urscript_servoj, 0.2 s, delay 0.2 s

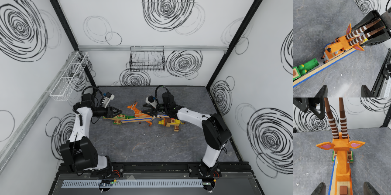R joints 33 105 69 12 -46 -19, 343 75 195, 12 95 -29, 99 -12 1, 49. L joints 16 82 71 -66 60 34, 295 237 237, 34 -81 -48, -58 -58 57, 42. Camera -126 65 886, 64 -1 -77, 0 -100 1
servoj([0.5838, 1.8361, 1.2060, 0.2045, -0.8015, -0.3254]) # right
rq_move(120) # right
servoj([0.2741, 1.4260, 1.2340, -1.1544, 1.0439, 0.5937]) # left
rq_move(138) # left

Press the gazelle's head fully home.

servoj([0.6421, 1.9291, 1.2762, 0.2472, -0.7495, -0.2926]) # right
rq_move(121) # right
